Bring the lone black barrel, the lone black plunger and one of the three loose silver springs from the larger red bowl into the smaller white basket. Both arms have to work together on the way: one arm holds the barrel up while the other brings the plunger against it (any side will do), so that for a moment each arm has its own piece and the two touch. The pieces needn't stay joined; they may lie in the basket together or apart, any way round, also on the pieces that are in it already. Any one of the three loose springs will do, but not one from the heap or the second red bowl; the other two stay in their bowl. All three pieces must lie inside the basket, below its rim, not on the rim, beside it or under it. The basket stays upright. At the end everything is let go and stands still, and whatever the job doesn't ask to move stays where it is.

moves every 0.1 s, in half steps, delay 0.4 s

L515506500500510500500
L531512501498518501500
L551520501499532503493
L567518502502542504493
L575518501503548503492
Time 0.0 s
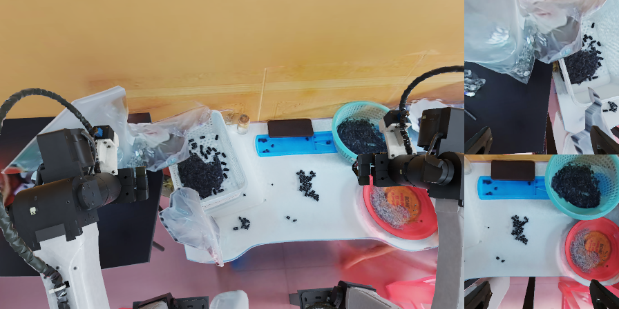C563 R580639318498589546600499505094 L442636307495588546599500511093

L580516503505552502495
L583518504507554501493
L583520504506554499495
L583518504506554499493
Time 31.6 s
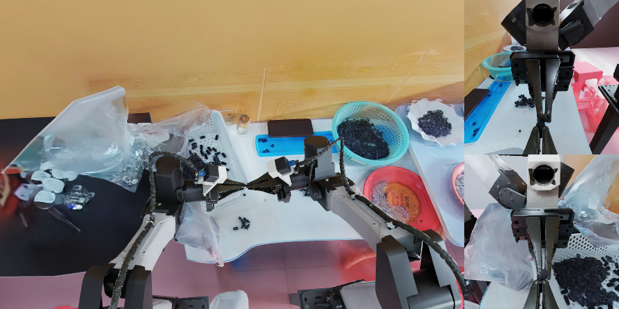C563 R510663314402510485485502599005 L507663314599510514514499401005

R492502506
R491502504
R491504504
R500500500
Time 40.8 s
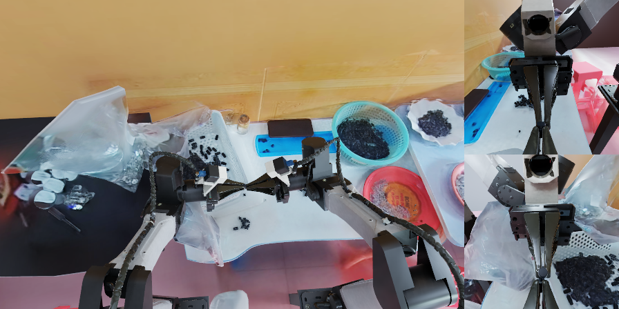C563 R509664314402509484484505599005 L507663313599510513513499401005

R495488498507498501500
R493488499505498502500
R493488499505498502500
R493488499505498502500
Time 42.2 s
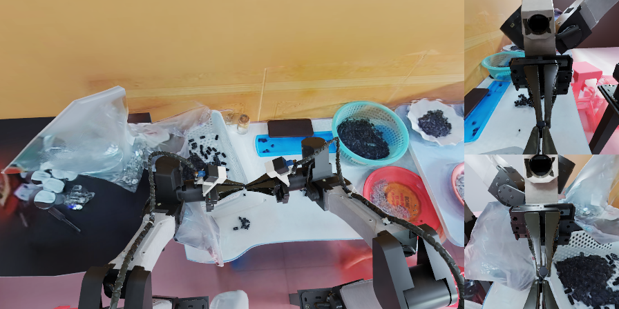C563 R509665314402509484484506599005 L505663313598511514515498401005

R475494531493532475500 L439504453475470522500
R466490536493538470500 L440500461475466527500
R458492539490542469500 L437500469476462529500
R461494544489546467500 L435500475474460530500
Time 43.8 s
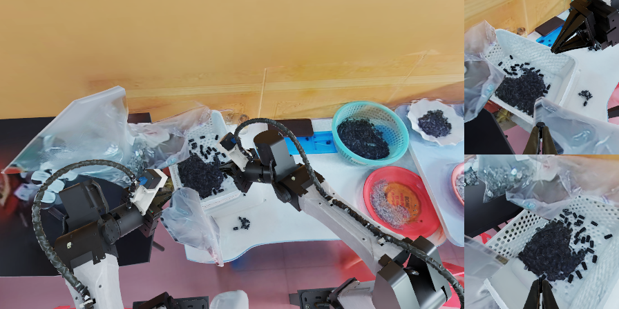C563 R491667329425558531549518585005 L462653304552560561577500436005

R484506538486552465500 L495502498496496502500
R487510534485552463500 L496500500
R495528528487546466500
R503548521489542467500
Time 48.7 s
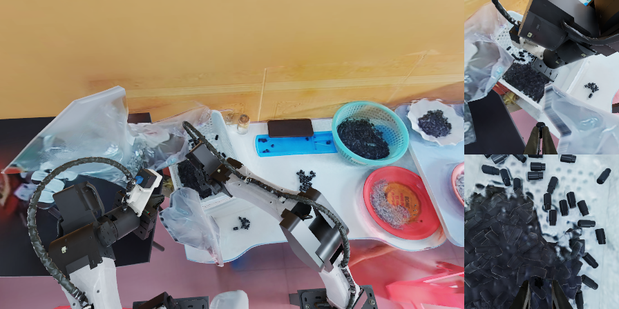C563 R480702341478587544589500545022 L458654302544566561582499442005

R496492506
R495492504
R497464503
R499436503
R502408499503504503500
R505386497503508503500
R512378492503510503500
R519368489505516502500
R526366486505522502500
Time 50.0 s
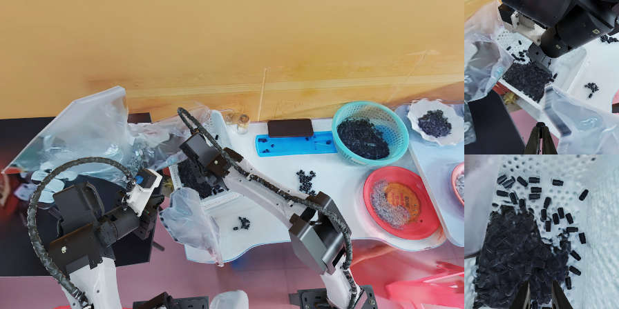C563 R479688342480586546591499541022 L458654302544566561582499442005

R571422478504534498500
R582428478506536499500
R591440478507536501500
R605454476507538501500
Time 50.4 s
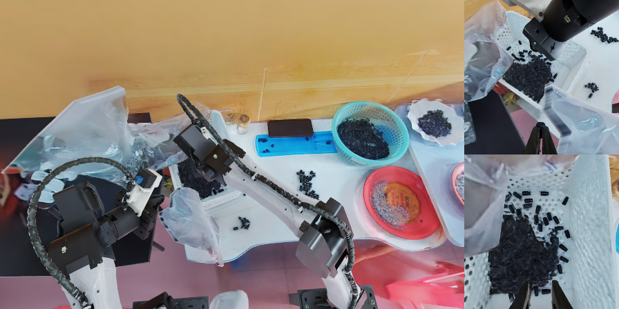C563 R482676341486586549595498531022 L458654302544566561582499442005

R613466477506538499500
R613472483508540498500
R615476487509540500500
R590476490509532500500
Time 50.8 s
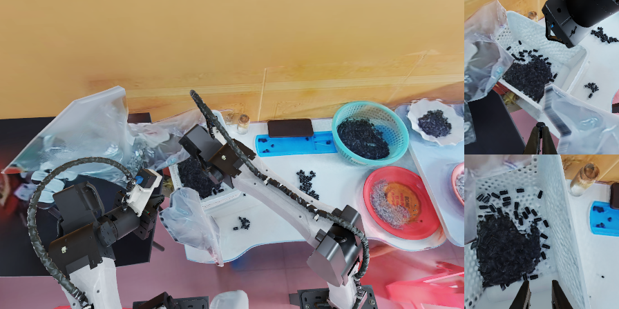C563 R491671337494585552599497516022 L458654302544566561582499442005

R589476488509530500500
R590474490509532500500
R605480485509536500500
R587476489509530500500
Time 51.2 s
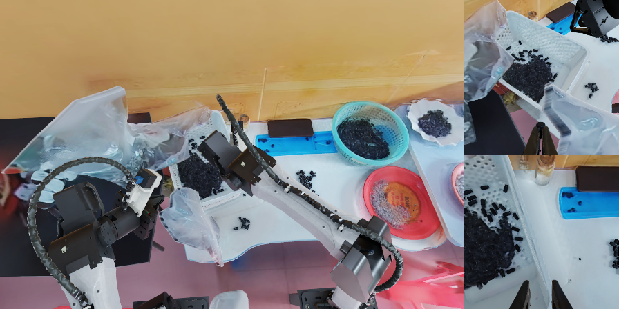C563 R506670334505585552600495499022 L458654302544566561582499442005

R588476486509530500500 L504504509496494500500
R592478484509530500500 L511508519492490502500
R607484479508534498500 L513512527490486502500
R589480483508528498500 L505510524491484504500
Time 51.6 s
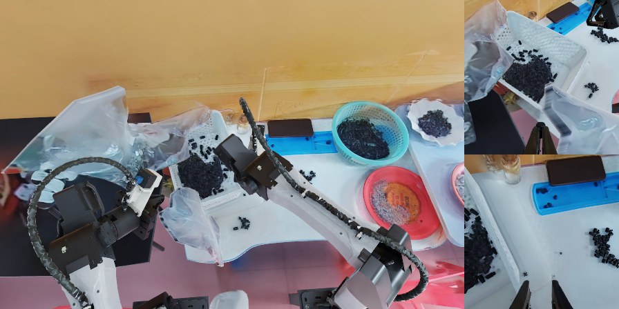C563 R518671332513584552599494485022 L458654302544566561582499442005

R585480483508528498500 L500516533489478505500
R590484481507530497500 L504520542485474507500
R607490475506536495500 L510522550482470508500
R589484479506530495500 L500516542486472509500
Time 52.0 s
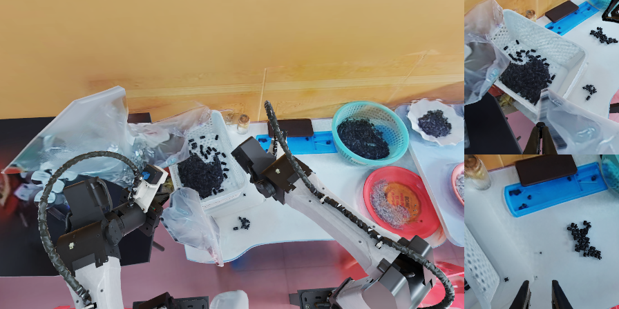C563 R530671330520583552596495472022 L461655304543568559582498443005

R588484477507528497500 L495510546489468509500
R593486477507530497500 L497508552489466509500
R608490472506534495500 L507512558487466510500
R585486479506526495500 L500510548489470509500
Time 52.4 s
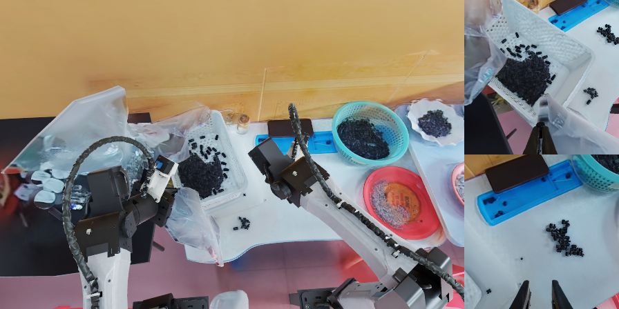C563 R541671328527582550591495459022 L466658309538574555586494449005

R582486478506526495500 L498510547489466509500
R588488475505528496500 L499508551489466509500
R604492472505534496500 L509512558487464510500
R583488475506526495500 L503512545489470509500
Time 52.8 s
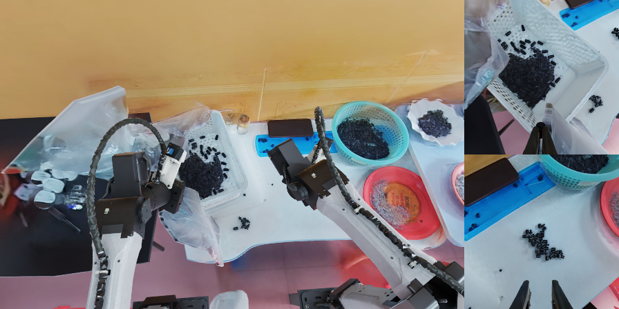C563 R554671326535581547584495446022 L469661315529580552591493459005

R580488474506524495500 L501514541489468509500
R585490474506526495500 L501512541487468510500
R598492473506532495500 L511516548484466512500
R578490477506524495500 L505518535484472509500
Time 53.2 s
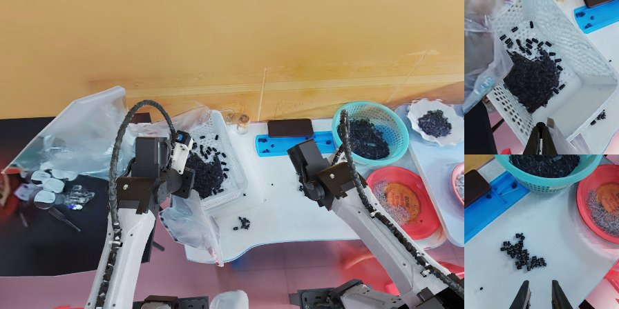C563 R566672324541581542575495435022 L472663323521585548595494470005

R576488478506522495500 L500530524484474509500
R580488478506524493500 L496536520484474509500
R597490475506528493500 L503542525485474511500
R574490479504520494500 L503536521489480509500
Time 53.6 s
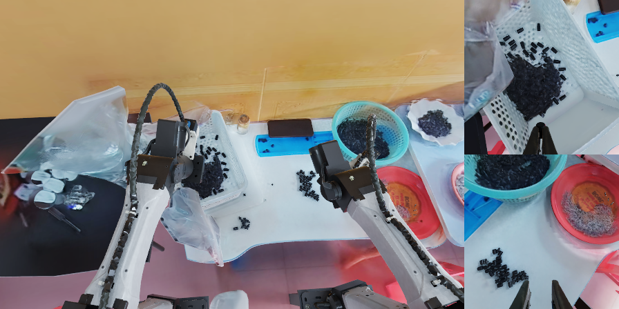C563 R579673321548580537565496424022 L475665330513589544598495481005

R571490478504520494495 L496548511493484508500
R576490478504520494495 L493556508495486509500
R591492473504526494500 L493574510497488508500
R572492476504520494500 L495570509497490508500
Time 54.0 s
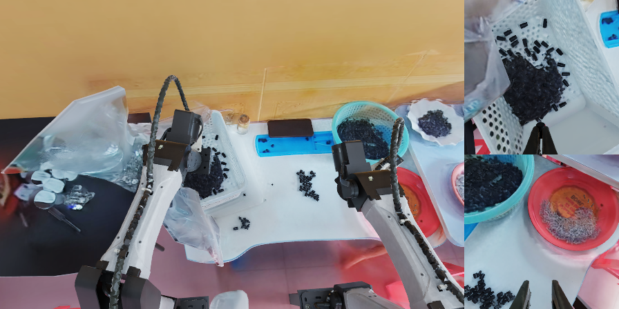C563 R591673318553579530553497415022 L477670335507592538600496491005

R568490480504518494500 L494576507499492507500
R571492478504520494500 L493574510503494505500
R588494475504526494500 L494584507503494505500
R570496479502520495500 L494568507503496505500
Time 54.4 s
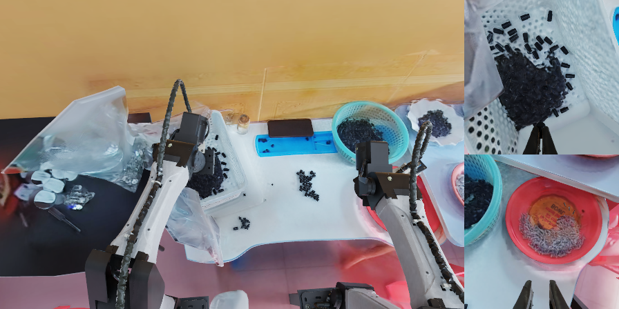C563 R603674316558578523541497409018 L478677336504594535600497496005

R567506482500518496500 L493560510504496505500
R572510484501518497500 L494552511507496506500
R580514483501522497500 L494556507504496505500
R574532484501518497500 L494554505503496505500
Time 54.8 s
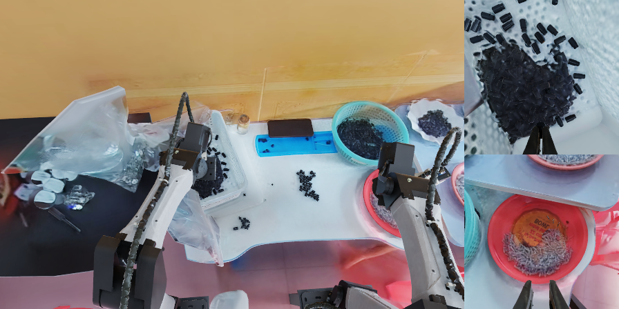C563 R615674313562577517528499404018 L478688335503594533600498498005

R563546493503512497500 L493544503501496506500
R551550496504508498500 L495532503503498505500
R540558501 L494524501503496505500
R530556508 L492522497501496506500
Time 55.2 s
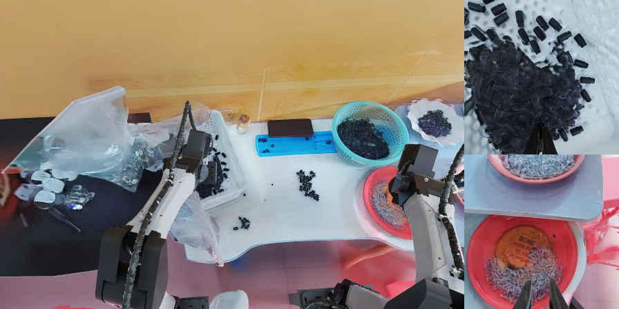C563 R627676310564576509515499401018 L478696336503594534600497498005

R521556508505498497500 L492518497499496507500
R519546509505496497500 L491518495499498507500
R517524508505498497500 L492518493497498508500
R515516509507498497500 L493518494497498508500
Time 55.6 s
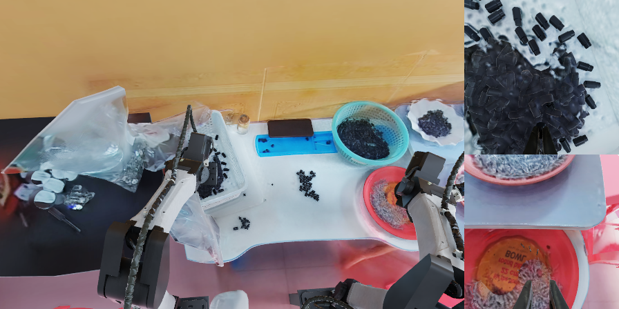C563 R634686308565576504509498400018 L478698337503593535600497498005

R514516507505498497500 L492518493496498506500
R510522502 L492518493498498505500
R509522500 L490516493498498505500
R509518500 L491516495498498505500
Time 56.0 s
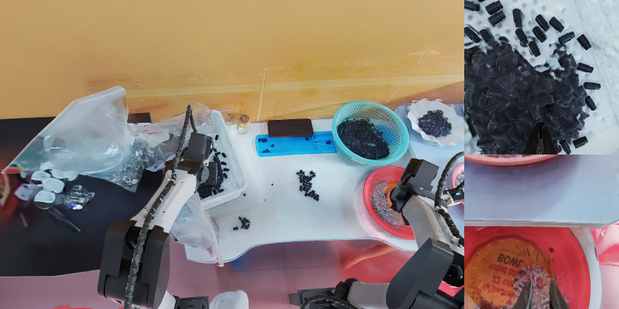C563 R636694309565576504509498400018 L478698337503593536600497498005

R508516498 L492516493498498505500
R507516497 L492516493498498505500
R507516497 L492516493498498505500
R505510497 L492516493498498505517
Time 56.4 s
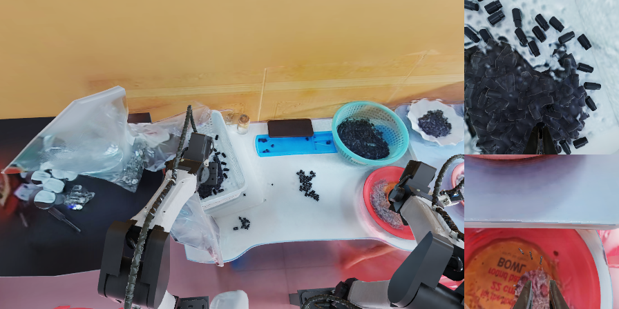C563 R637698310566575505509499400018 L478699337503593536600497498005

R505504497 L492516493498498505517
R503502497 L491514495498498505510
R502500495 L494510496498498505500
R502502495 L496506500
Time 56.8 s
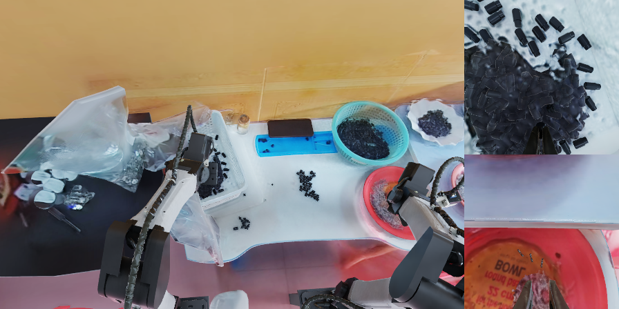C563 R638700310566575506509500400018 L478699337503593536600497498008

R501502493 L497504499
R501502493 L499504498
R501502493
R501502493
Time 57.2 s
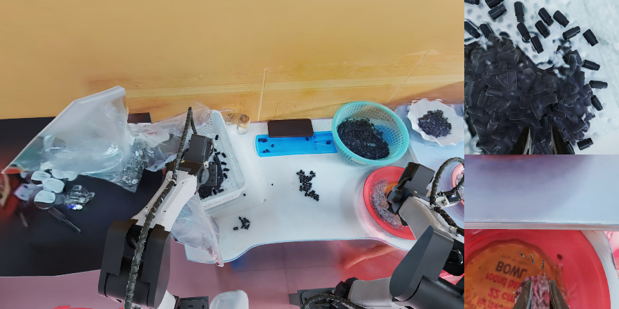C563 R638700310566575506509500400018 L477700337502594535600499498021

R501502493
R502500495
hold
hold
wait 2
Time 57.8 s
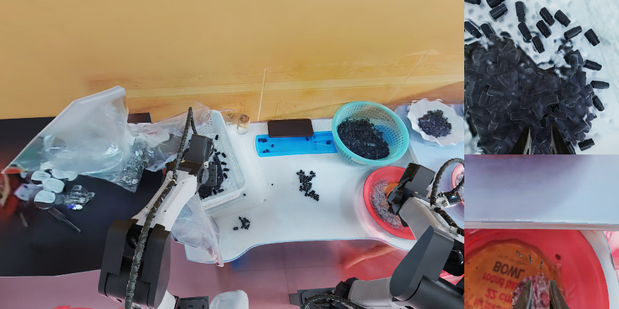C563 R638701309566575506509500400018 L477700337501594535600500499021

hold
hold
hold
hold
R501496502
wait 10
R504504500
R507508501
R510510502
R512516501
R512522501
R509526500
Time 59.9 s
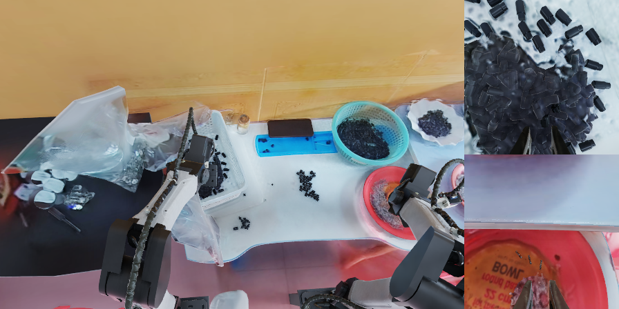C563 R639701309565575506510500400018 L477701337500594535600500499021

R509532500495498503500
R510532502495498503500
R509532500495498504500
R506532499
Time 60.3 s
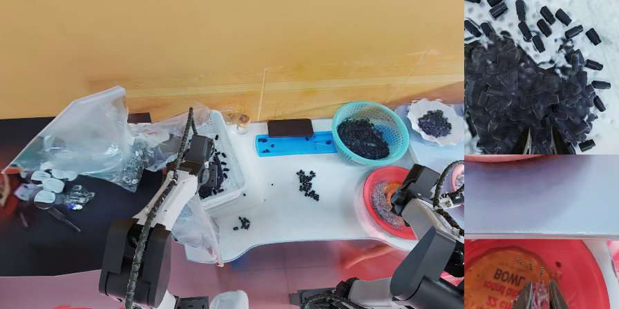C563 R641700310566574507509502400018 L477701337500594535600500499021

R502532499
R499534498
R497534497495498503500
R497534497495498503500
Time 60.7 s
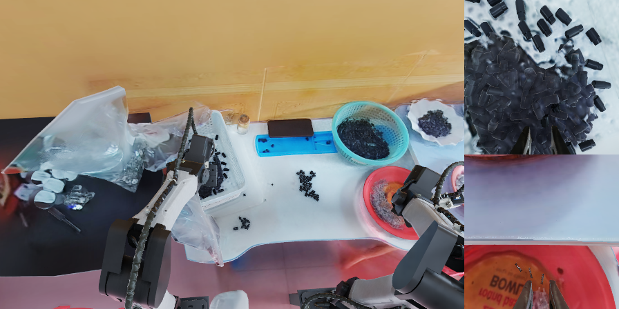C563 R642703310566574507509502400018 L477701336500594535600500499021

R497530497
R494530496
R491530495495500503500
R491530495495500503500
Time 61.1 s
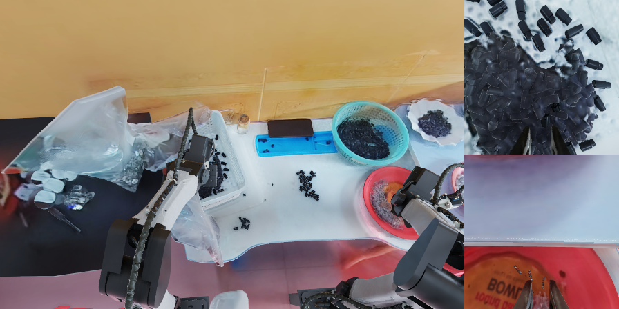C563 R643704310566574508510502400018 L477701336500594535600500499021

R491530495495500503500
R490530493495500503500
R489530494495500503500
R489530494495500503500
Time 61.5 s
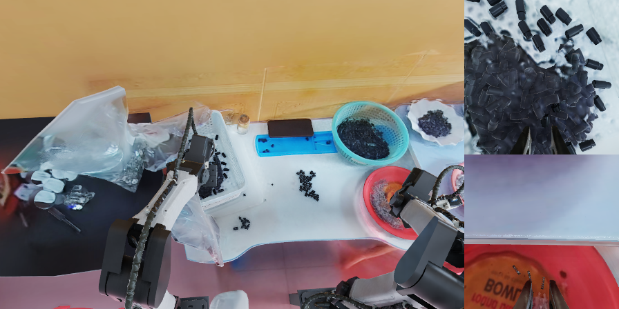C563 R643706310566574508510502400018 L477701336500594535600500499021

R489530496
R490530498
R492530497
R493530499
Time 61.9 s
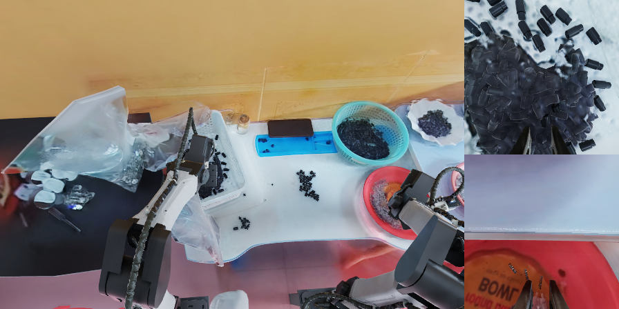C563 R642707309566575508510502400018 L477701336500594535600500499021

R492530497
R491532495495500503500
R489536494494500505500
R488538492492500506500
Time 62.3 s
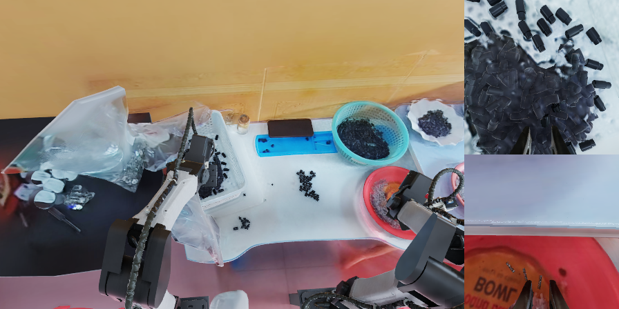C563 R642709309566574508510502401018 L477701336500594535600500499021

R500500500500500500500
R500500500
hold
hold
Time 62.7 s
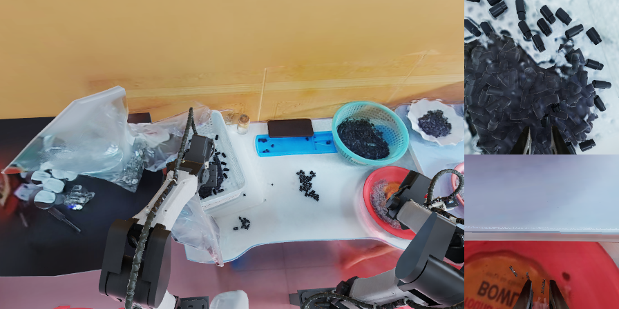C563 R643709310568573509510503401018 L477701336500594535600500499021

R496502502500500500495
R496502502500500500495
R498502501500500500495
R497502499500500500495
R497502499500500500495
R498502501500500500495
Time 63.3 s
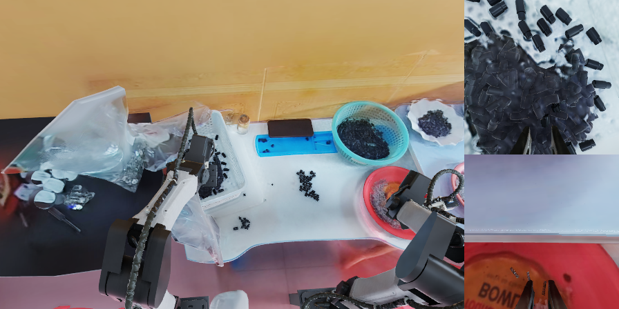C563 R643709310568573509509504401015 L477701336500594535600500499021

R497502499500500500495
hold
hold
hold
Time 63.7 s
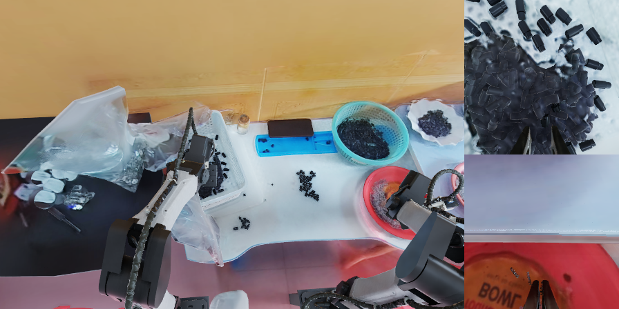C563 R643709310568573509509504401004 L477701336500594535600500499021

R499502498500500500508
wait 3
R493486499 L500474500
R488470499 L500446500
R473440499498494501500 L502406499
R459420501495488503500 L503368505506500499500
R446398503493480503500 L503346501508500498500
R438386504489474505500 L501340493506500499500
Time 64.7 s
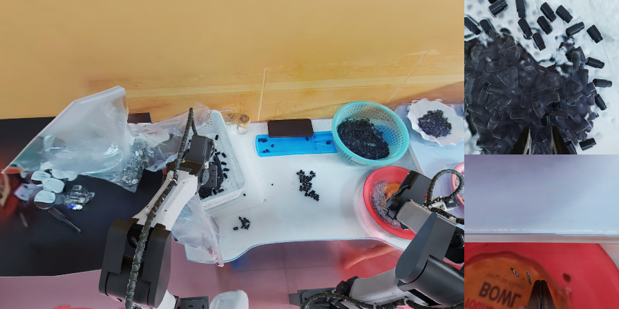C563 R643708310568572510510504401002 L477701336500594533600500499021

R438400500485472507500 L499360483
R440418494482472508500 L496382478
R457462489480480509500 L495426474
R472492487482488508500 L494454478
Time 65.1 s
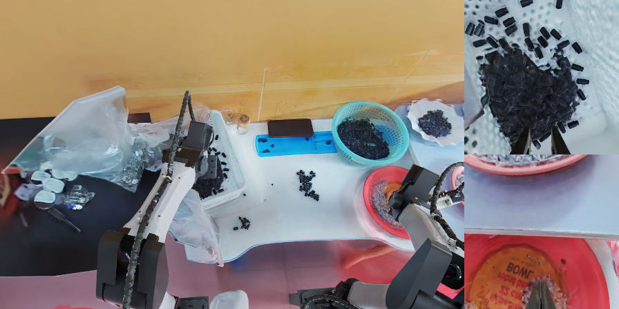C563 R637693312569571516516507402002 L478685338500594535600500499021

R484508490485494507500 L496474482
R489506496489496505500 L498474490
R492502502493496503500 L499470498506498499500
R495500504495496503500 L499470503508498498500
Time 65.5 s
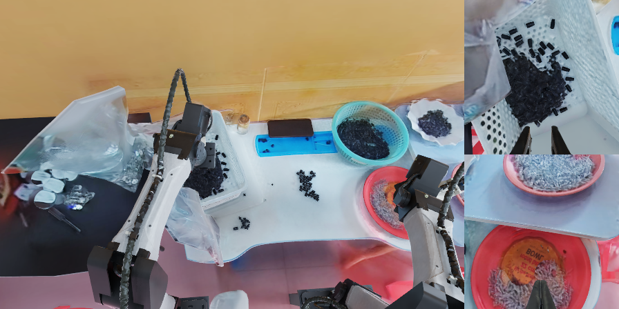C563 R631679312566572522527505404002 L478670337500594534600500498021

R496498506 L499468503508498498500
R497498508 L500468504510498498500
R497498508 L500468504510498498500
R497498508 L500468504510498498500
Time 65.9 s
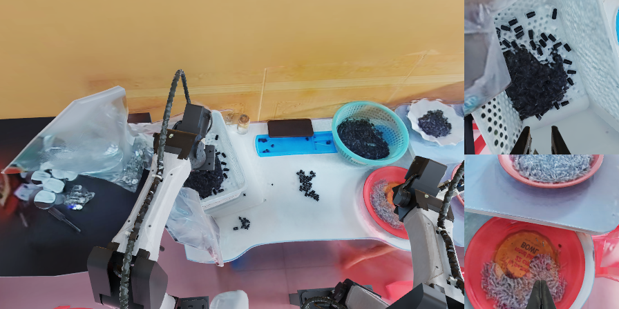C563 R629680311565574520528502404002 L478671335500595531600501498021

R497498508 L500468504510498498500
R497498508 L500468504510498498500
R499498507 L500468504510498498500
R500500504 L500468504510498498500
L500468504510500498500
L500472504508500498500
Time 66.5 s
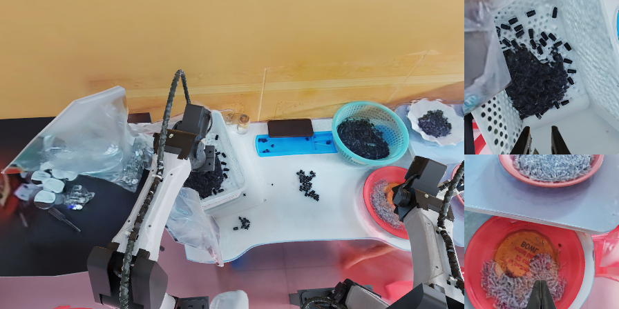C563 R629680311564574520528501404002 L477671335500595531600501499021

L499482503
L499494503
hold
hold
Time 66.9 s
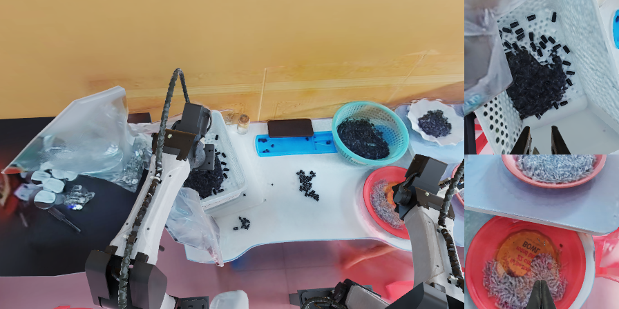C563 R629680311564574520529501404002 L478668335500594533600500499021

hold
R473498504500492500500 L486492480504500500500
R447496509498484501500 L472484458509500500500
R424494511496476502500 L459480435512500501500
R416492504496476502500 L450476430515500500500
R421496497495480503500 L454482442515502500500
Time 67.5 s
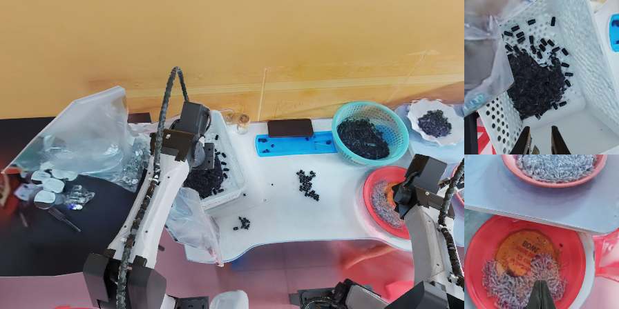C563 R629680312564575520530500405002 L478667335500594534600500499021

R422500492495482503500 L456488443513504500500
R421504490493482503500 L458492442512504501500
R419500491495482503500 L458490438512506501500
R448500487496490500500 L472496458509506500500
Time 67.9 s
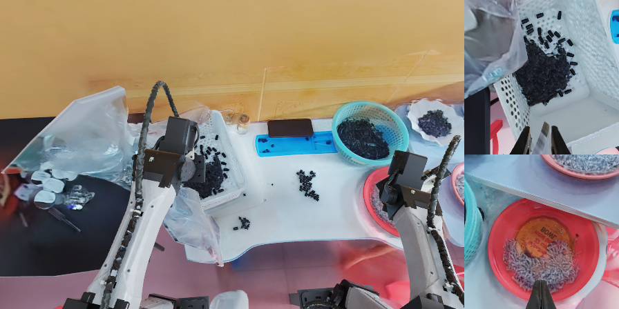C563 R617678316559575529544499410002 L472662325500592540600500501021

R450496488497492499500 L474498459507506501500
R444492493497490499500 L472504453504506500500
R427486499497484499500 L463504440504506500500
R453484498502492499500 L475502454504506500500
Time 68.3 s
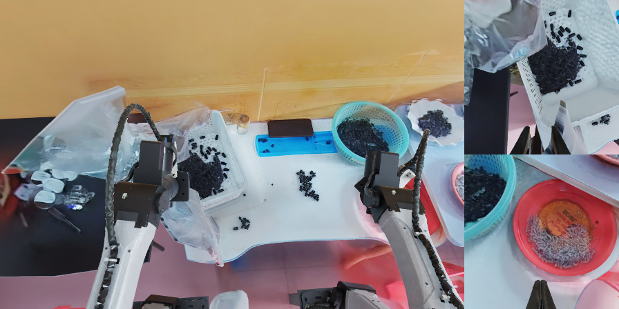C563 R602678318552578535558498419002 L464658314499588548600500502021

R457486498501492497500 L484504461503508501500
R449490499499490498500 L487512466500510500500
R429488504497484499500 L480514461497508499500
R453490502499492498500 L487512471497506499500
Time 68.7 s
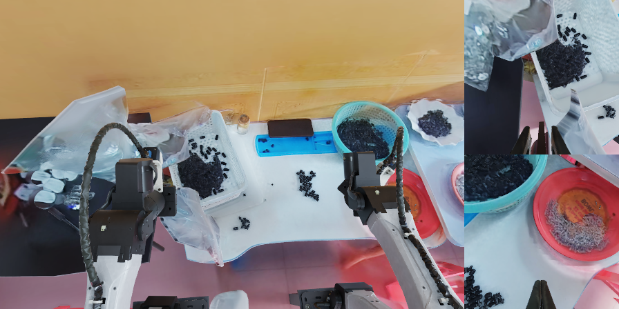C563 R590678319546580539568496427002 L458654306498584554600500503021

R456494500497492497500 L500514485497508499500
R450496501497490497500 L507520497495510498500
R430492506497482497500 L506522499495508498500
R453494504499490498500 L504520500495506498500
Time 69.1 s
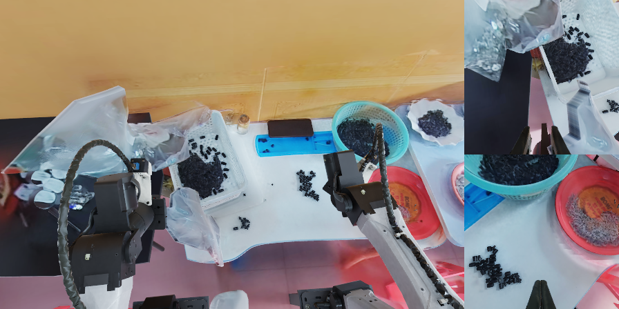C563 R579676321541580544576497435002 L454652300498582557600500503021

R457494502497490499500 L504520500495504498500
R449494504497488499500 L503520501495504498500
R426494507496482500500 L503520501495504498500
R447498505497488499500 L503520503496504500500
